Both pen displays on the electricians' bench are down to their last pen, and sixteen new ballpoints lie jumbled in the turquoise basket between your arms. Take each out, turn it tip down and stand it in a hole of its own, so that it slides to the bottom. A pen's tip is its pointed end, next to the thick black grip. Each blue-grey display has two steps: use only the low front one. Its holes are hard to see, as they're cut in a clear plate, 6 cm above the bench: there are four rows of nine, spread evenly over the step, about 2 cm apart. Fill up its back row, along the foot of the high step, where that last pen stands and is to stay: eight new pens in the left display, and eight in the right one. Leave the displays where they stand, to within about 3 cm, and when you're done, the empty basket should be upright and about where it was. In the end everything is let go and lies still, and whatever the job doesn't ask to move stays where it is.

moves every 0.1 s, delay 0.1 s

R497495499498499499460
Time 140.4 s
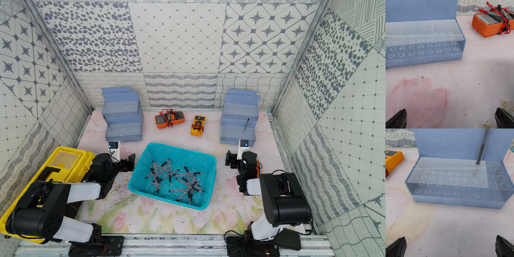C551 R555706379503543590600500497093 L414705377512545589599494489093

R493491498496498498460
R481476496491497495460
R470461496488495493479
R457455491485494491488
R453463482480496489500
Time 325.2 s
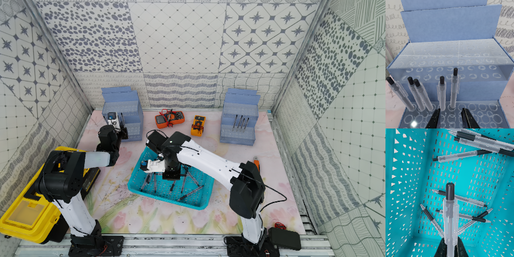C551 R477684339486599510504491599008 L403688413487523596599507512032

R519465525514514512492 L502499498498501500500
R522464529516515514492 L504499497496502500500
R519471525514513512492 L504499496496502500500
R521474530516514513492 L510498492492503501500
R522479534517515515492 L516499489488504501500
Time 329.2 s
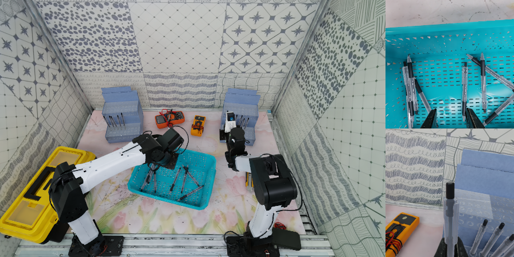C551 R542681408499511599599490502008 L472689355509593534595502468032

R513482506512507505492 L505515485488502504500
R512481506511505504492 L503513487489501504500
R512482507511505504492 L502513489489501505500
R511482508510504503492 L502513489490502505500
R510481508510504503492 L501513488490502505500
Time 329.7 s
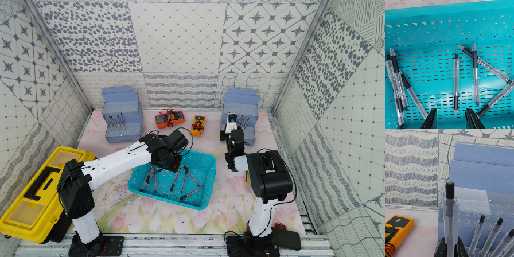C551 R544684410502509600600492499008 L475693352509596526594500466032

R508480508510504503492 L500513488490502505500
R507480507510503503492 L500512489490502505500
R507479506510503503492 L499510491492502504500
R507478504509503503492 L498509492493501504500
R507476503509503503492 L496507493494501505500
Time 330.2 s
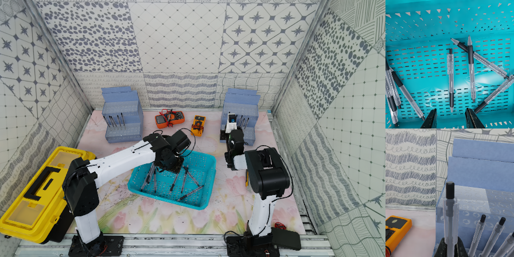C551 R544686412502509600600492499008 L476694351510597521594498465032

R507476503509503503492 L496507494495501505500
R507476502509503502492 L495507494495501505500
R507476502509503502493 L495507494495501505500
R506479502508503502492 L496506495496501504500
R504483501506502502492 L497504497497501503500
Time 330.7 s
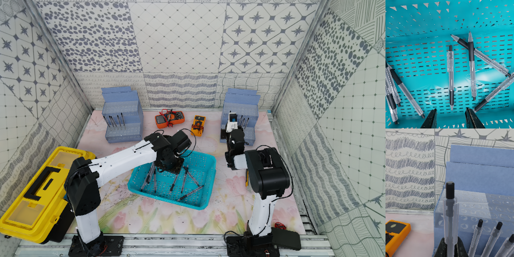C551 R545682412503504600600493497008 L476696349507598518593500464032

R503489500504502501492 L498501498
R502494500
R501497499
hold
hold
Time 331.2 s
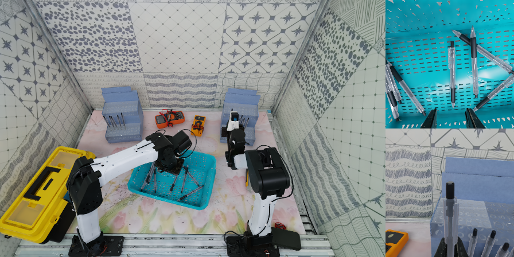C551 R546680413505501600600495495008 L475696349506599516593500464032

hold
hold
R501499505 L502504502501499500490
R502500510 L502507503501498500490
R503500517 L503522503500498500494
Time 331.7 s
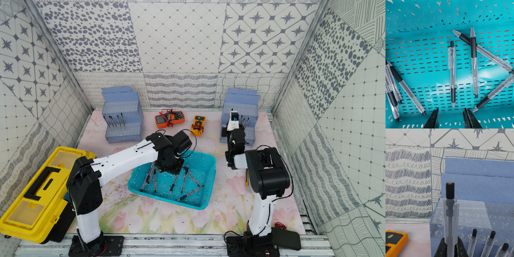C551 R546678413506499600600495494008 L475696349506599516593501464022

R504507522 L503536504
R503518522496499499492 L502544503500497500500
R501530519494499499492 L501546503
R499536516493498499492 L502541505501497499500
R500535511494498499492 L503532506502497498500
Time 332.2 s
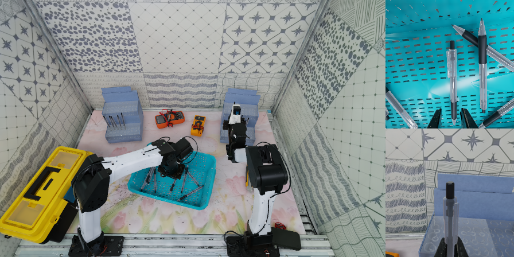C551 R549677421508496600600495492008 L476710349504599514593502464022

R502531506495498499492 L502527506502497498500
R504523502496498499493 L501518504502497498500
R504516501498498499493 L499512503501497499500
R501514501498497499493 L498508502501497499500
R499515500497497499493 L497507501
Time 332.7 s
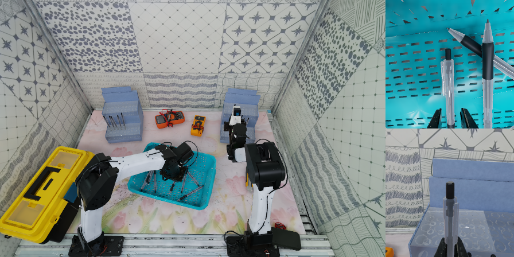C551 R551680422508497600600495492008 L477716350506599516593501464022

R497516500497497499492 L496507500
R497517500497498499493 L495507499
R497517500497498499493 L496512500
R497518500496498499492 L497516500
R497522500496498499492 L498516501
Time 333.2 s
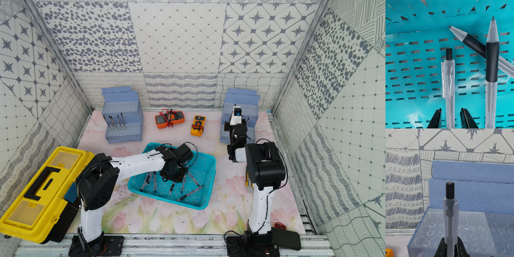C551 R551681422507497600600495493008 L477719349505599516594501465022

R498522500497499499493 L499513502
R499526499 L500507503
R499528499 L500502504
R499528498 L499501503501499500478
R499526498 L499501503501499500478
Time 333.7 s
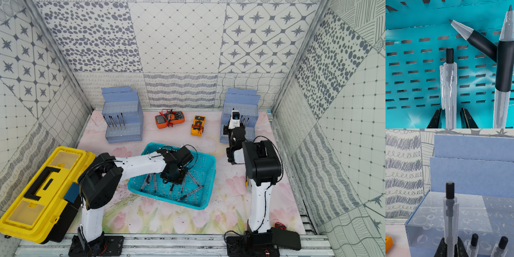C551 R551691423506501600600494494008 L477722349505599516594501465009

R499517498501500500514 L499500502500499500492
R499510498501500500510 L498499501500500500492
R499503498502500500508 L498486501500500500492
R499501499 L498474501
R499503497 L499460501
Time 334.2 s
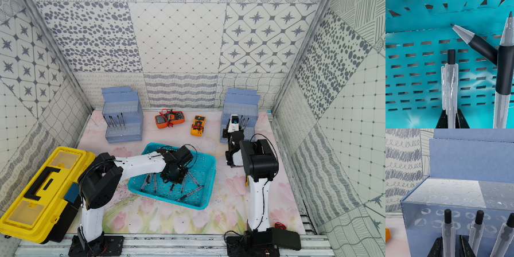C551 R551695422506499600600495494018 L476721349505599516594501466009

R499505495 L501446502
R499505494 L501444502
R498503485497500500500 L499442500
R498499480496500500500 L497446497
R497494478496500500500 L496452496
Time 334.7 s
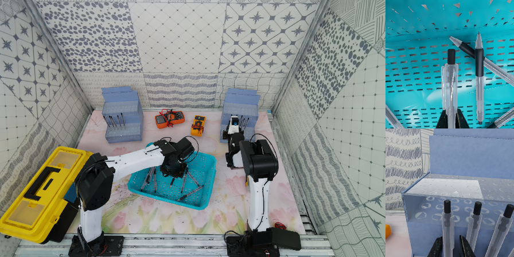C551 R551699418506503600600494494018 L478707351506599516594500466009

R497478482496500501500 L495463495
R497473485495500501500 L495472495
R497478486493500501500 L496478495
R496487487491500501500 L498479498
R496497489490500501500 L500478500502500498492
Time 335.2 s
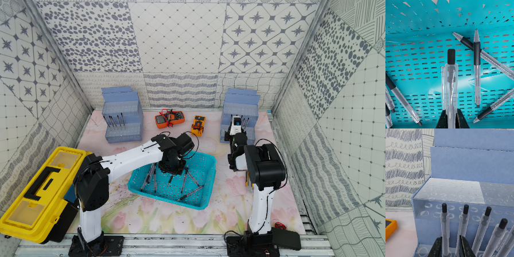C551 R551690413506506600600494495018 L476702350503599514594502466009

R496502489489500500500 L501478501503500497492
R497501490491500500500 L502479500503500497492
R497499490492500501500 L501481500503500497492
R497496491493500501500 L501481500503500497492
R497495491493500501500 L501481501503500497492
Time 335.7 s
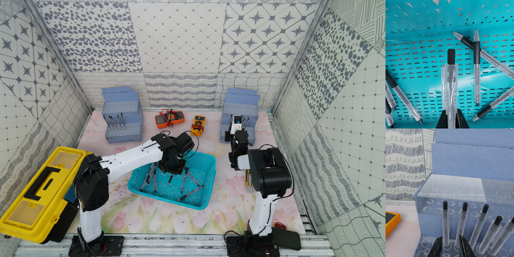C551 R551689411506515599600494495018 L476701350503599514594502466009

R496496493495500501500 L501481501503500497492
R496498494496500501500 L501482501503500498492
R496500495 L501487501
R497498496 L500495500
R497496496
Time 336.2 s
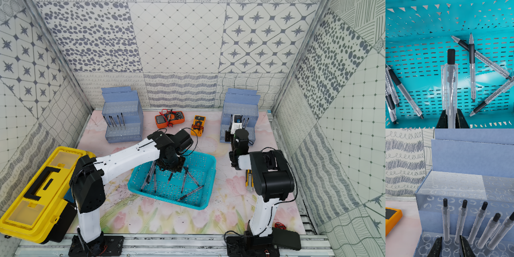C551 R551689410505519598600494496018 L477696351506598517594500466009

R497495496 L500503499
R497495497 L500503499
R499497498 L500502499
L500503499
R501502499 L500502500
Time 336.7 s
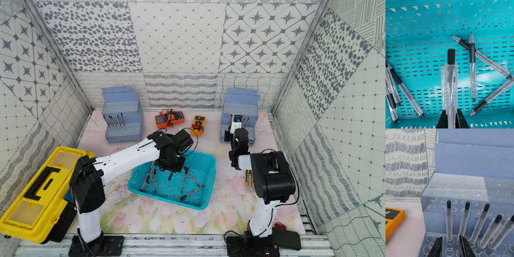C551 R550688409505519598600495496018 L477696351506598517594501466009

L500502500
L500502500
L500502500
L500502500
L500502500
L500502500
L500502500
L500502500
L500502500
L500502500
L500502500
L500502499
L500502499
L500502499
L500502499
R500498500500498497500 L498496501502499500492
R499497499499496495500 L497491502505499499492
R497495498498491492500 L493477506511498499492
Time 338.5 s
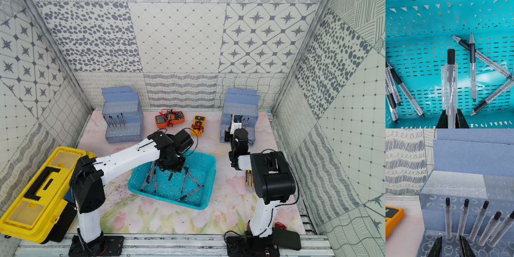C551 R550688409505519598600494496018 L476696351505598518594502466009

R495495497496487488500 L489463509517497498492
R496498497495487488500 L490454512519497496492
R495501496494486487515 L487448517521497494492
R493502495494486487515 L484450521521497495492
R491500494494485486508 L480452523521496496492
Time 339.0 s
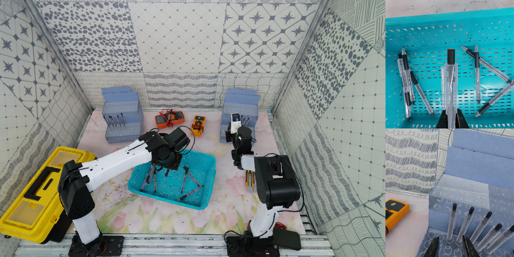C551 R548685407494522597598482510032 L473684354506593535595505469009

R493500496496488489500 L485464519516497497492
R492499495496488489500 L481466522517498498492
R490500494495486488500 L476467526518498498492
R490498492495486487500 L473464528520498497492
R487497490495484486500 L470463533524497496492
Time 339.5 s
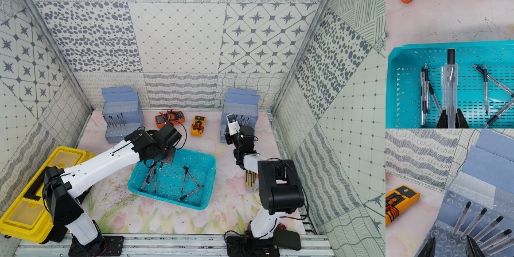C551 R545685404484529594592471525032 L466675360506586550596509474009

R484498488495483484500 L469465536527497495492
R486500489495485486500 L475471532524498496492
R484502487494484486500 L475474535525498496492
R481503485494482485500 L475475539528499495492
R483503487495484487500 L478477533525499495492
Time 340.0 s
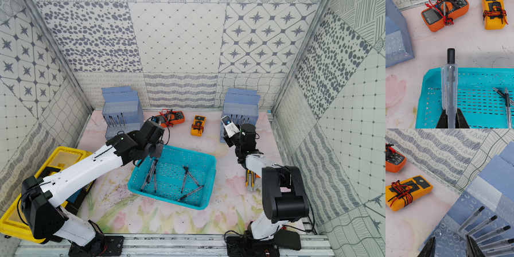C551 R540683399474537589581458541032 L454672370505573568597512479009

R480502485495483486500 L476473536527498495492
R477503482494482485500 L478468539530499493492
R480502485495484487500 L481470533527499494492
R480502483494483487500 L477468535529498494492
R480504481494482486500 L478464537531499494492
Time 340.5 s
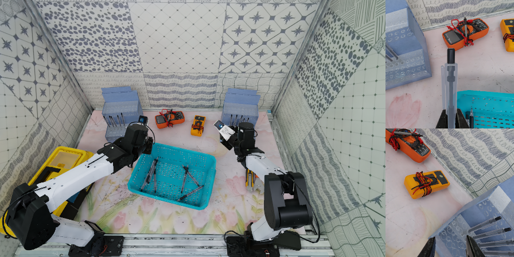C551 R534683394466546582565448556032 L443673380503557582598514487009

R482504483494484488500 L481466531528500494492
R480503481494483487500 L477464533530500494492
R479503480493482486500 L478461535532501494492
R482503483494484488500 L482464530529501494492
R481503480494484487500 L480467531530501495492
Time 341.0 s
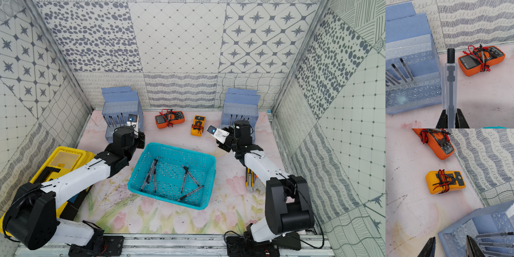C551 R527683388460556572544443569032 L432672391499535594599513496009

R482504478493483486500 L479468532531502496492
R484504481494485487500 L482470527528502497492
R484502480494484486500 L478468527530501497492
R485504478493484485500 L478464527533502497492
R488504481493486487500 L483465521529502497492
